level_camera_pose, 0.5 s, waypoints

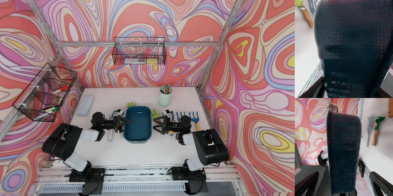R 48 713 375, -99 0 14, 0 100 -2, 96. L -117 715 371, 100 1 1, 1 -100 2, 67. Camera 899, 0 77 64, 100 0 0
R512678344401500514500600498096 L471679343600501501501400502067

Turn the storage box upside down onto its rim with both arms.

R500679344400500499500600500096 L471679343600501501501400502055
